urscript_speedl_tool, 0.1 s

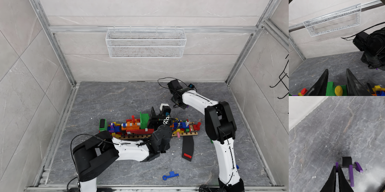R 247 826 639, 33 81 50, 74 11 -67, 6. L 65 649 453, -9 1 100, 97 22 9, 40. Camera 888, 1 77 64, 100 -1 0

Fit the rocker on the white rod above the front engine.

speedl(in_tool([-0.046, -0.029, -0.076, 0.19, -0.53, 0.37]), a=5) # right
rq_move(255) # right
speedl(in_tool([-0.009, 0.032, 0.008, 0.06, 0.06, 0.09]), a=5) # left
rq_move(146) # left
